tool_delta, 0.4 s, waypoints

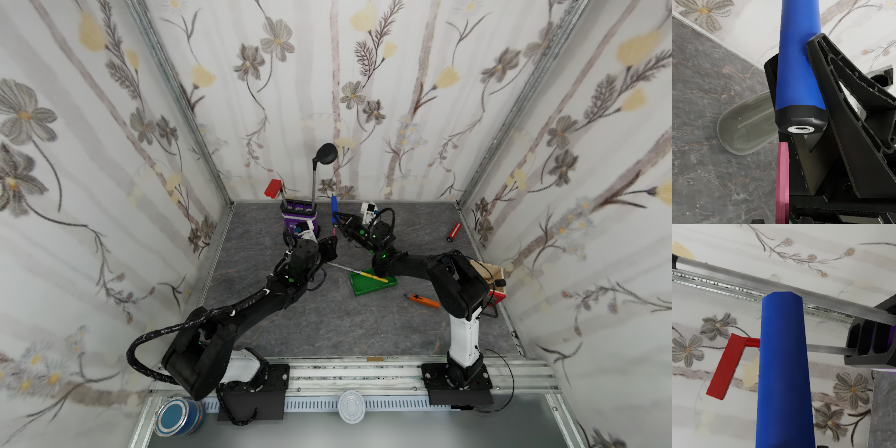R 9 653 562, -76 -11 65, 7 97 25, 24. L -3 672 476, 48 27 83, 66 -74 -14, 14. Camera 897, 1 78 63, 100 -1 0

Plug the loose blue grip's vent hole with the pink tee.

R500500500500500500476 L498507501500498501486
